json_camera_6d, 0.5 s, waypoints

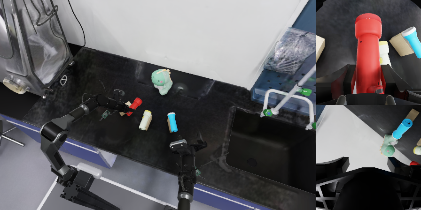R 152 153 960, 15 -66 74, -84 30 44, 85. L -166 26 1157, 61 23 76, 73 19 -65, 36. Camera 1154, 0 -54 -84
{"right": {"position": [0.152, 0.153, 0.960], "rotation": [0.516, 0.687, 0.511, -0.843, 0.304, 0.443], "gripper": 0.085}, "left": {"position": [-0.166, 0.026, 1.157], "rotation": [0.289, -0.956, 0.051, 0.734, 0.187, -0.653], "gripper": 0.036}}

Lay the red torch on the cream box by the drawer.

{"right": {"position": [0.222, 0.210, 0.945], "rotation": [-0.218, 0.896, 0.387, -0.912, -0.328, 0.247], "gripper": 0.085}, "left": {"position": [-0.249, 0.013, 1.231], "rotation": [0.711, -0.665, -0.227, 0.616, 0.745, -0.256], "gripper": 0.000}}
